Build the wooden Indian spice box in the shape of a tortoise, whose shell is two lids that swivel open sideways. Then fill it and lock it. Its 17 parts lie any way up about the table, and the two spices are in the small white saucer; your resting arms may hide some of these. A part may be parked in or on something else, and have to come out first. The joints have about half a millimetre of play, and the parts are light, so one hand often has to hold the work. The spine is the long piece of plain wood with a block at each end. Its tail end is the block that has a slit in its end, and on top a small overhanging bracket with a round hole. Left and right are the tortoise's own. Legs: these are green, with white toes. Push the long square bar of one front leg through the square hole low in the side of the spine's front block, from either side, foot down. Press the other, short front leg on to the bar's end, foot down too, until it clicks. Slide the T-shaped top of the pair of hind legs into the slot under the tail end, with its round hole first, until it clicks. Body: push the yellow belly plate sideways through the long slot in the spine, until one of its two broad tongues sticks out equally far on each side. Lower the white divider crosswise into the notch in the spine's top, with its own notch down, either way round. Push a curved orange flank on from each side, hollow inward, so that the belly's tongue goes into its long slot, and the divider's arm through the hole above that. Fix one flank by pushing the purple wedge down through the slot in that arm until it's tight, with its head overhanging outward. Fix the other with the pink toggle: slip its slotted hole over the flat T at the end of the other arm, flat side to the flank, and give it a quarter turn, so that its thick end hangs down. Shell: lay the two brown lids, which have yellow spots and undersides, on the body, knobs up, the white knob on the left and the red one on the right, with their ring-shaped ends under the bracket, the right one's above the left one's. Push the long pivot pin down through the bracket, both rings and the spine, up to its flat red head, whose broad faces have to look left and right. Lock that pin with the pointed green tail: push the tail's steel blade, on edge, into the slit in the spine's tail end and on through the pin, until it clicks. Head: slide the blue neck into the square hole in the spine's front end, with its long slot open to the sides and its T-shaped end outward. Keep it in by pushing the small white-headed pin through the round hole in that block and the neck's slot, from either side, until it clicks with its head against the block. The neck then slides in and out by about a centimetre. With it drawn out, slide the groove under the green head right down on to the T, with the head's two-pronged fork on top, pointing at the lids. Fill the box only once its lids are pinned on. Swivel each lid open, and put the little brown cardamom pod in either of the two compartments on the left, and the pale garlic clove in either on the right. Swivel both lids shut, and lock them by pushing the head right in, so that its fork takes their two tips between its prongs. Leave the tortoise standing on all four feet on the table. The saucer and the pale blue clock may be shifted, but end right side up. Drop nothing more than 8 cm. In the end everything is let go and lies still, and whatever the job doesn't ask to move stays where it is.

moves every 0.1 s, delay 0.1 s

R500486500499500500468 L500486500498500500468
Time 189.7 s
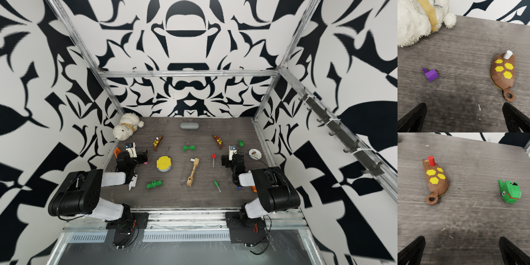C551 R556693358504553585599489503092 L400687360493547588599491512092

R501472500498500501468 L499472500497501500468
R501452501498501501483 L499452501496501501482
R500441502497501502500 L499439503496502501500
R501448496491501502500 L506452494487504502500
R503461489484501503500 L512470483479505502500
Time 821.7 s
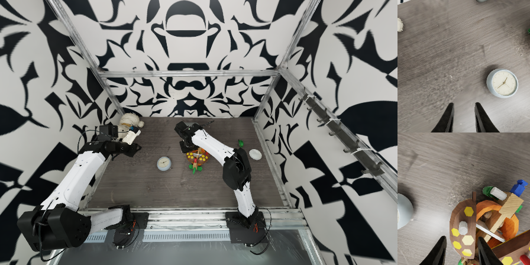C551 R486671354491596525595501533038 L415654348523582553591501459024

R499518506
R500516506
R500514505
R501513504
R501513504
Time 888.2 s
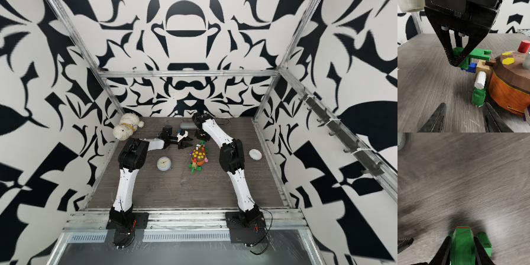C551 R510682381507598521593501464025 L490686379598521501501499400043

R510488503503499498490
R510488503503500498490
R510488503503500498490
R509488503503500499490
R508488503
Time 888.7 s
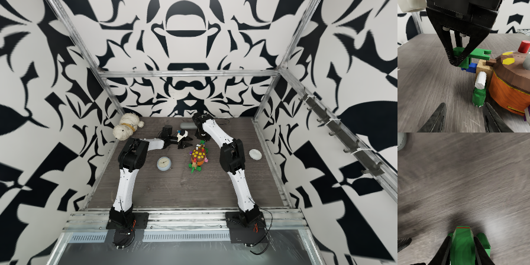C551 R511682382508597522594500465025 L490686379598521501501500400043

R508488502
R505489502
R500489501
R496491501
R496496500
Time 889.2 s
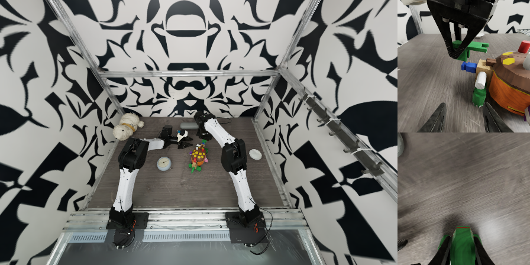C551 R514679382509597524594500465025 L490686379598521501501500400043

R496499500
R497499501
R498499501
R498500501
R498499501
R498499501
hold
R497502501
R495504500500499500490
R494507500
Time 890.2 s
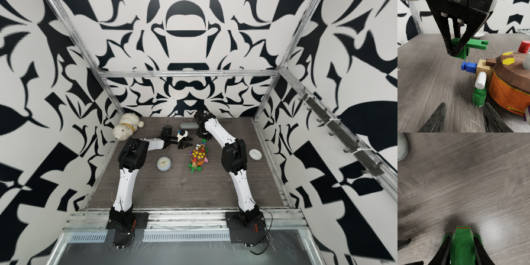C551 R513679383509597525594501465025 L490686379598521501501500400043

R494508499
R495509499
R496509498
R498509498
R498509497
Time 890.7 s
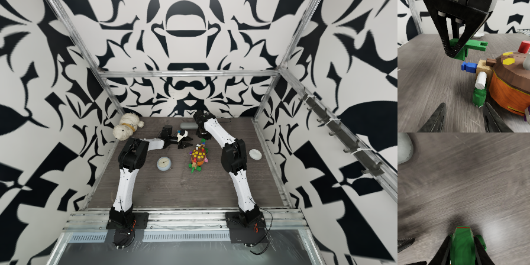C551 R512679383508596526594502465025 L490685379598521501501500400043

R498509497
R498509497
R499509497
R500509498
R501509498
R501508498
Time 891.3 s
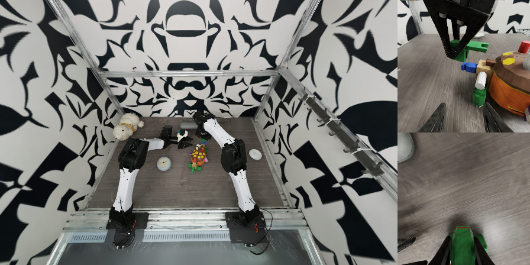C551 R512679383508596526594502466025 L490685379598521501501500400043

R501507499
R501505499
R500504500
R500504500
R500504500
hold
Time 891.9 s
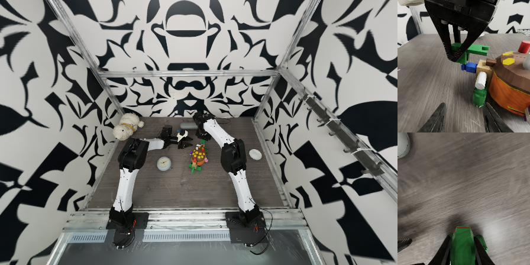C551 R512681382508597524594501466025 L490685379598521501501500400043

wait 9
R502499501
R504500502
R504502502
R504503502
R503505501
R503506500
R503506500
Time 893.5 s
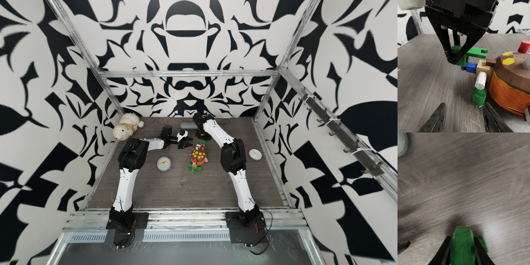C551 R512682383508597524594500466025 L490685379598521501501500400043

R503506500
R503506500
R503506501
R503506500
R503506500
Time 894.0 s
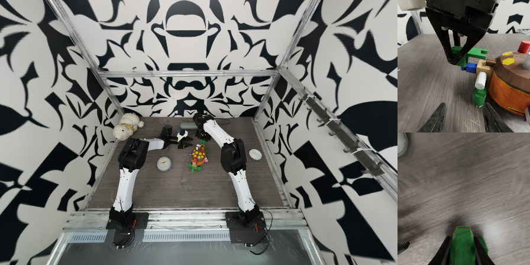C551 R512682383508597525594501466025 L490685379598521501501500400043

R503506500
R502506500
R501506500
R501506500
R501506500
R501506500
R501506500
R501506500
R501506499
R501506500
R501505500
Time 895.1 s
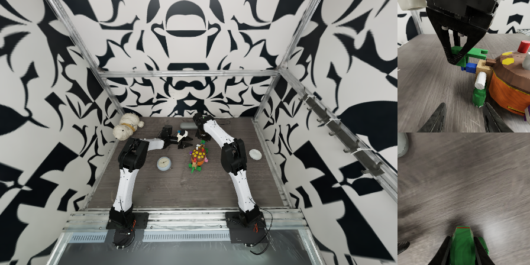C551 R512682383508596525594501466025 L490685379598521501501500400043

R501506499
R503503499
R505501499
R507501499
R509501499
R509501499
R509501499
R509501499
R508501499
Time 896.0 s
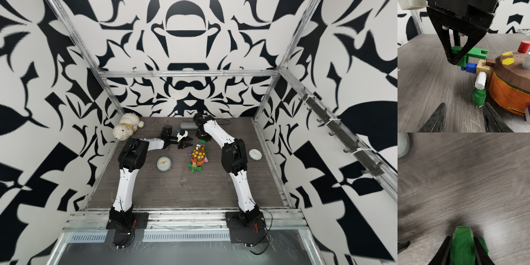C551 R512682383507596526594502467025 L490685379598521501501500400043

R509500499
R509500499
R509500499
R508499499
R508499499
R508499499
R506500499
R503501498
R503501498
R502502498
R501503499
R501504499
R500504499
R500505499
R500506499
R499506499
R499506499
R500506499
R500506499
R500506499
R500505499
R500505499
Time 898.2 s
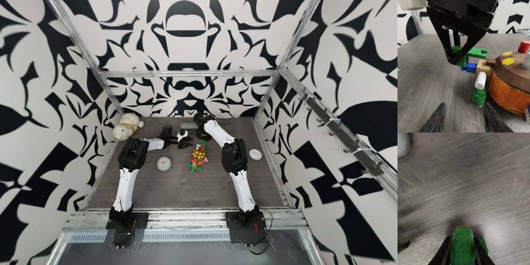C551 R512682383507596526594502467025 L490685379598521501501500400043

R501505499
R501505499
R501505499
R500505499
R500505499
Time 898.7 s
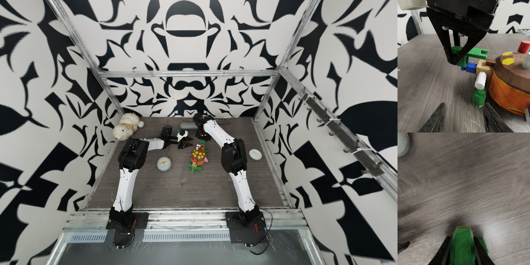C551 R512682383508596526594501467025 L490685379598521501501500400043

R500505499
R504503499
R508500500
R510501500
R512501500
R512501499
R512500499
R511499498
R510498496
R510497496
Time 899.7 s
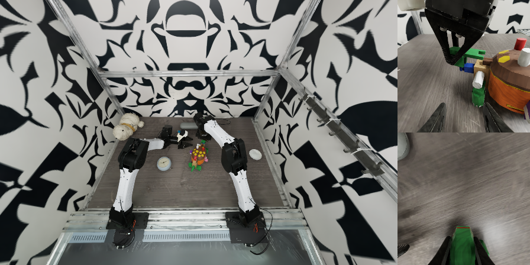C551 R512682384508596527594502466025 L490685379598521501501500400043

R510497496
R510497496
R510496496
R510496496
R510496496
R507497496
R505498495
R504498495
R502500496
R501500496
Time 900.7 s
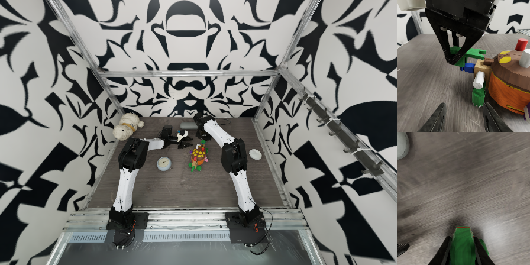C551 R512682383508596526594502467025 L490685379598521501501500400043

R501502497
R501503498
R501504498
R501505498
R501505498
R501505498
R501505498
R501505498
R501505498
R501505498
R501505498
R501505498
R501505498
R501505498
R501505498
R501505498
R501505498
R501503498
R501501498
R503499499
R504497499
R504496499
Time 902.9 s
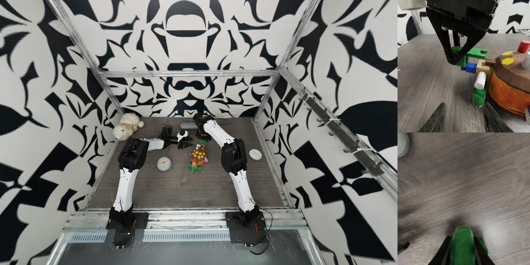C551 R512682383508596526594501467025 L490685379598521501501500400043

R504494499
R504494499
R504494499
R504494499
R504494499
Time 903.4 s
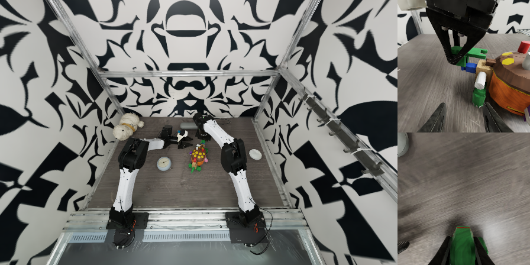C551 R512682383508596525594501467025 L490685379598521501501500400043

R504495499
R503494500
R502494500
R499493500
R498493501
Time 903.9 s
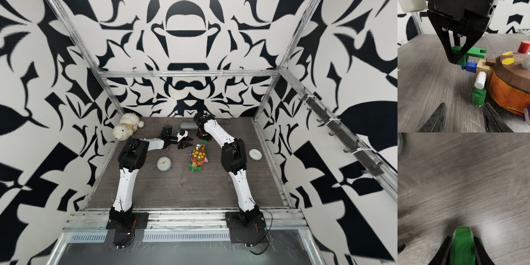C551 R513682383509597524594500466025 L490685379598521501501500400043

R498493501
R498493501
R498493501
R498494501
R498495501
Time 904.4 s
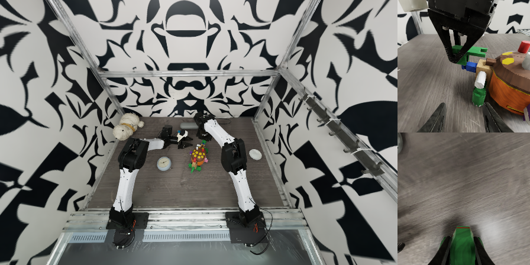C551 R513682382509597523594500466025 L490685379598521501501500400043

R498495501
R498495500501501500490
R499495500
R499495500
R499497501
R498497501502502501490
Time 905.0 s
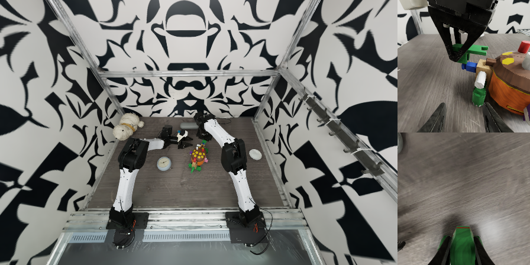C551 R513681382509597523594499466025 L490685379598521501501500400044

R498497501
R498497501
R499497501
R500497501
R500498500
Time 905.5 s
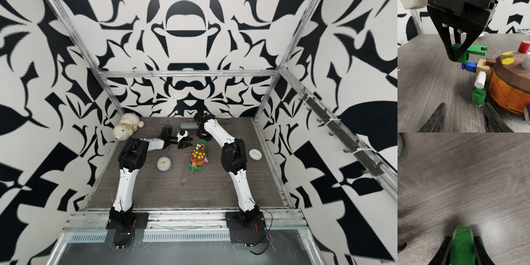C551 R513681382509597524593500464025 L490685379598521501501500400044

R500499499
R500502499
R500504499
R500505500
R499505500
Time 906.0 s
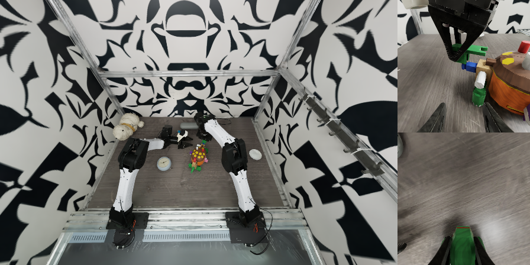C551 R514682382509597524593500463025 L490685379598521501501500400044

R499504500
R499504500
R500503499
R500503499
R500503499
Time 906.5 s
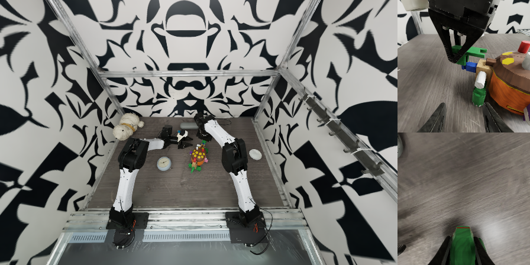C551 R513682383509596525593501463025 L490685379598521501501500400044

R500503499
R500503499
R500503499
R500503499
R500503499
R500503499
R500503499
R500503499
R500502499
R500502498
R500502498
R500502498
R500502498
R500504498
R500503499
